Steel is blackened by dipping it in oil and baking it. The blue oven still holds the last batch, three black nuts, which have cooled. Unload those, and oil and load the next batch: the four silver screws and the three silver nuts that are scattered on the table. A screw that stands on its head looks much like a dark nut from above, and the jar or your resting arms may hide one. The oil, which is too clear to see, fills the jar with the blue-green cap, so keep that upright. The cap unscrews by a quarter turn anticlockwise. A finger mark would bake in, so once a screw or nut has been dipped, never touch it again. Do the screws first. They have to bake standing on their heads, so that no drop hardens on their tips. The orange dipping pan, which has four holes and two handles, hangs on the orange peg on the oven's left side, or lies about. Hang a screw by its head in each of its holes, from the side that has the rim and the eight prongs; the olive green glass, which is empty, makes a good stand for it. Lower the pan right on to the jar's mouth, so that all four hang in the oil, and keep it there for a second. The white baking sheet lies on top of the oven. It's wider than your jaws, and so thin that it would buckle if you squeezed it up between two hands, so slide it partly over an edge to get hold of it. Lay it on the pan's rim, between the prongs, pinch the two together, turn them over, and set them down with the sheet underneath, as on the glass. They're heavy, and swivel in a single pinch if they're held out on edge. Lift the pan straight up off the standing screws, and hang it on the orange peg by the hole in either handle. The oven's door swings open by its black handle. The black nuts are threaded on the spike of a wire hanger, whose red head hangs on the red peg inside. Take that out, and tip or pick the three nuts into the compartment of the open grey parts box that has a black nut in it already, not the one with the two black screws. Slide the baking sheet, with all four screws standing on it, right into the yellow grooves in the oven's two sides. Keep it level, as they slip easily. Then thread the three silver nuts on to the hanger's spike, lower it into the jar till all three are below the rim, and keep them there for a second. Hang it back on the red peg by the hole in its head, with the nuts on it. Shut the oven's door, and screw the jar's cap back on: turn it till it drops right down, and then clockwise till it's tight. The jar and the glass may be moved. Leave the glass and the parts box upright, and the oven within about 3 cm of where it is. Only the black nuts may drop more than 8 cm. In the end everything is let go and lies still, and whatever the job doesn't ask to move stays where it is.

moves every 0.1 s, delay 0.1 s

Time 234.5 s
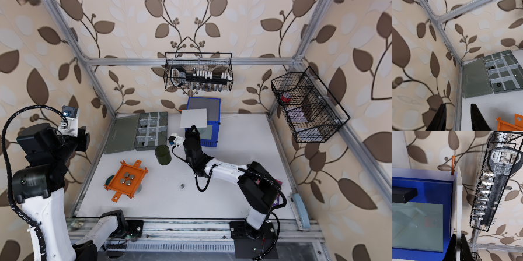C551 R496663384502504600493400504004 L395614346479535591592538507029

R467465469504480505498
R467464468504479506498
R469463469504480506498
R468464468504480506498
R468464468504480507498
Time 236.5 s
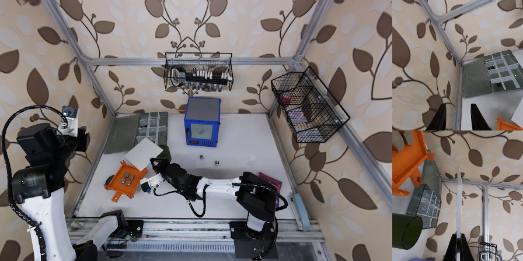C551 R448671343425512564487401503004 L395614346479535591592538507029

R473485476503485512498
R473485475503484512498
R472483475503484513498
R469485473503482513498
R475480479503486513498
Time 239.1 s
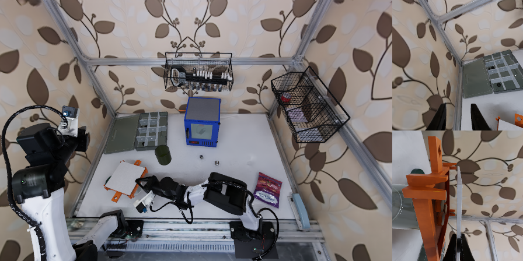C551 R429687326406504534496400499004 L395614346479535591592538507029

R499493502
R500497502
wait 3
R501503502
R501504502499500500498
R500509503498500501498
R500513503
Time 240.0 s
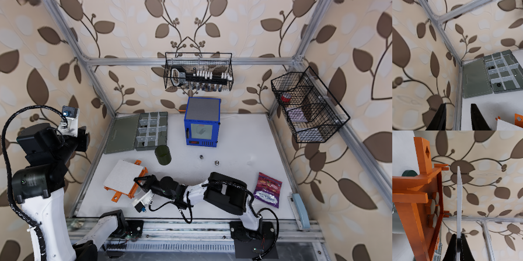C551 R429686327406501534498400499004 L395614346479535591592538507029

R500514502498500500498
R500515502
R501513502498500500498
R501514502
R501517501
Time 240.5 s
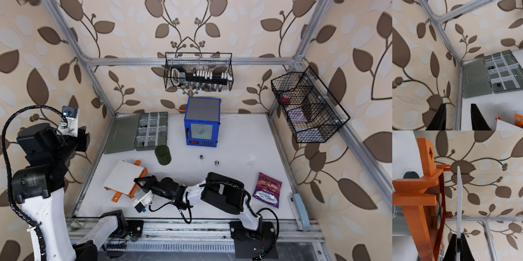C551 R428688327406500534500400501004 L395614346479535591592538507029

R501518500
R502516500
R502513501
R503511501
R503510501
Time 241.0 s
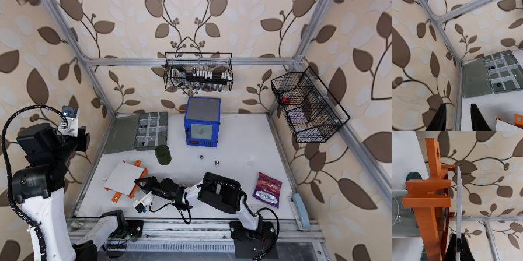C551 R428690327406500534501400501004 L395614346479535591592538507029

R503511501
R503512501
R502512500
R503510500
R502507500
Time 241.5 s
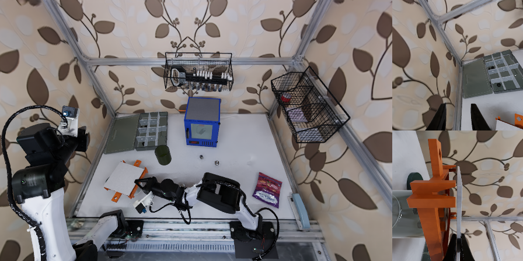C551 R428692327406500534501400502004 L395614346479535591592538507029

R502505500
R501505500
R500503500
R500502500
R500502500
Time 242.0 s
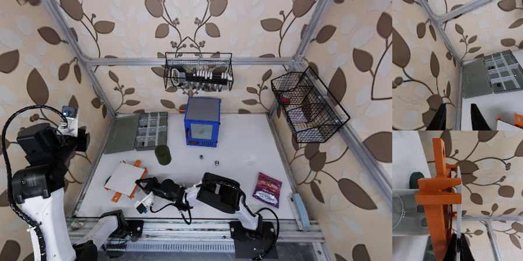C551 R428693327406501534500400502004 L395614346479535591592538507029

R500502500
R500502500
R500502500
R500502500
hold
R500502500
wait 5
R500500500500500500514
R500500500500500500507
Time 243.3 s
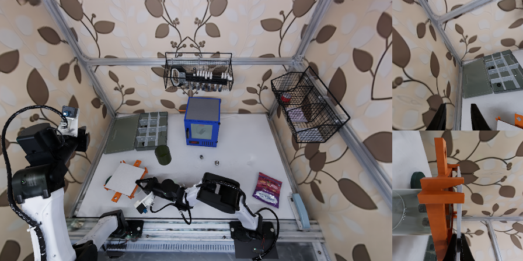C551 R428693327406501534499400502004 L395614346479535591592538507029

hold
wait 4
R501500500
hold
R504500499
R505499498
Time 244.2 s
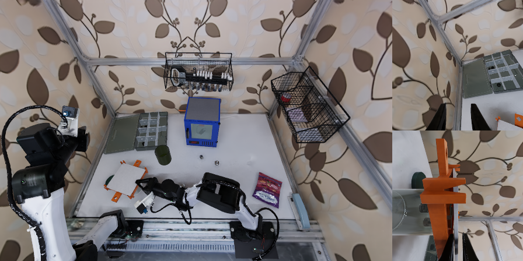C551 R429693326406502534499400502010 L395614346479535591592538507029

R508498497
R510498497
R512497496
R512497496
R509495497
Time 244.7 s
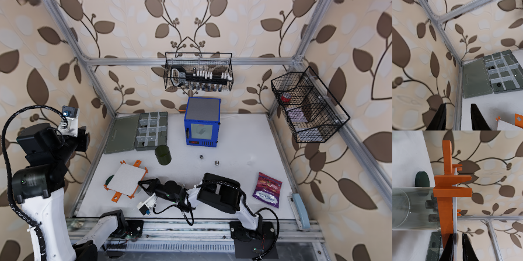C551 R432696325406502534498400502009 L395614346479535591592538507029

R508486498
R508481498501500504500
R509480497501500504500
R507479498501500504500
R504479499501500505500
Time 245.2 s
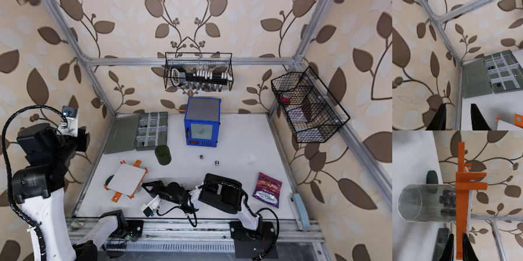C551 R435699324406506534494400504009 L395614346479535591592538507029

R502478499501500505500
R501480499501500505500
R501480499501500505500
R501480500501500505500
R501482500501500505500
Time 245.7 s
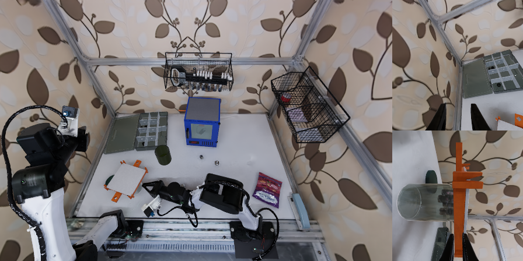C551 R436697324406505534496400503009 L395614346479535591592538507029

R501488500501500503500
R500496500
hold
hold
hold
R500502500500500500540
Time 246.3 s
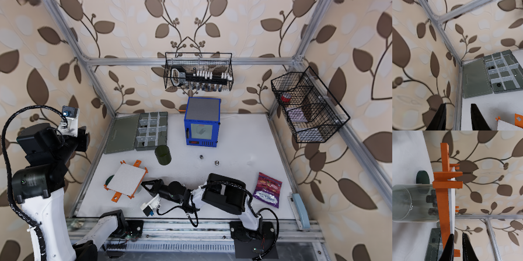C551 R436693324406501534499400502009 L395614346479535591592538507029

R500503500500500500540
R499506500500500500540
R498509500499499500524
R498513500499499499515
R497518500
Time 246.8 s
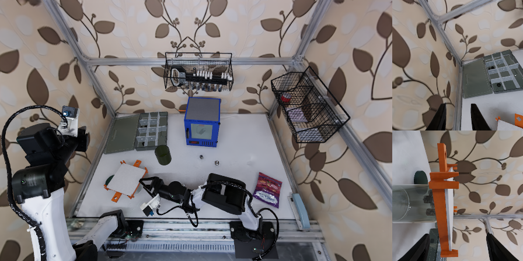C551 R436692324406499533501400501072 L395614346479535591592538507029

R496522501
R496524501
R496520502
R496515501
R496511502
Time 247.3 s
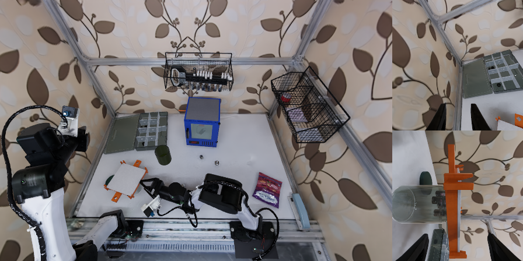C551 R435696324406501533500400502072 L395614346479535591592538507029

R496509502
R494508502
R491508503
R487507505
R483507506
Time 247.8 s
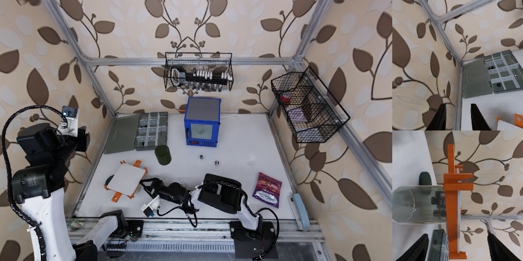C551 R434695324406499533501400501072 L395614346479535591592538507029

R482509506
R483514506498499496500
R485517505498499495500
R489519504498500495500
R489518505498500495500
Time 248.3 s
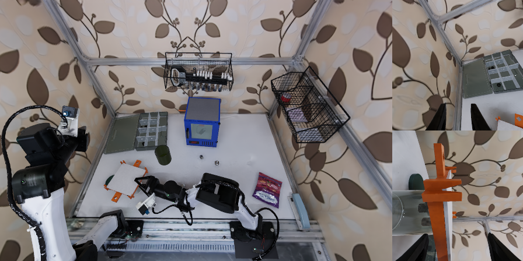C551 R429693325405497532503400501072 L395614346479535591592538507029

R488517505498500495500
R487516506498500496500
R487517506498500496500
R490518505498500495500
R493519504498500495500
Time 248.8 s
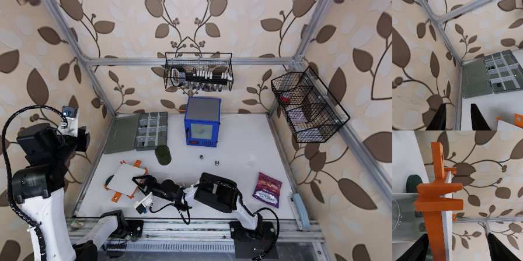C551 R426693326405497532503400501072 L395614346479535591592538507029

R495517503498500496500
R495516503498501496500
R495516503498501496500
R495516504498501496500
R497515503498501496500
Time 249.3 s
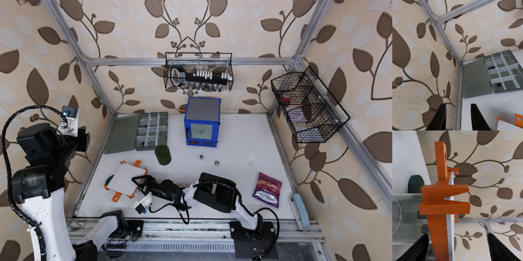C551 R426695327405499532501400501072 L395614346479535591592538507029

R499510502
R500503502
hold
R500499502
R500498502
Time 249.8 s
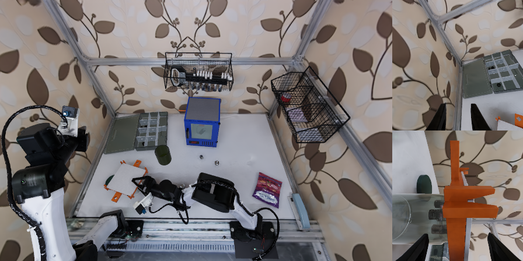C551 R425697327405502532498400503072 L395614346479535591592538507029

hold
hold
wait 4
R501500501
R502500502
R503500503
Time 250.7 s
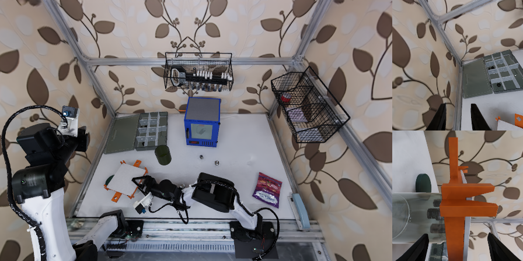C551 R425697327406502533499400503072 L395614346479535591592538507029

R503500502
R502500500
R501499498
R501499497
R501500497
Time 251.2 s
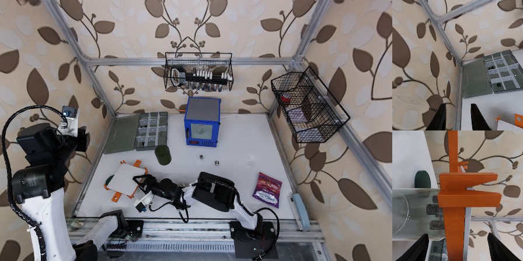C551 R426697329406502534499400503072 L395614346479535591592538507029

R501500497
R501500497
R501500497
R501500497
R501500497
R501500498
hold
R500498499
R500497499
